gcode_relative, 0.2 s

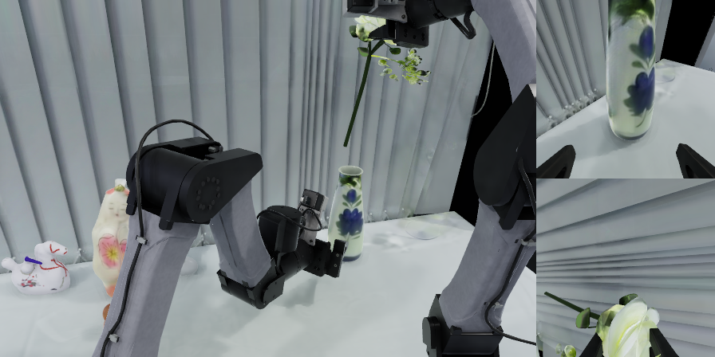R 347 -235 483, 90 29 -34, 38 -10 92, 34. L 329 -162 89, 63 -75 -20, -77 -64 0, 92. Camera -334 133 560, 87 -24 -43, -27 -96 0

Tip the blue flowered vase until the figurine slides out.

T1 G91 G1 X0.4 Y-1.7 Z0.3 A0.1 B-0.1 C-0.2 S0.0
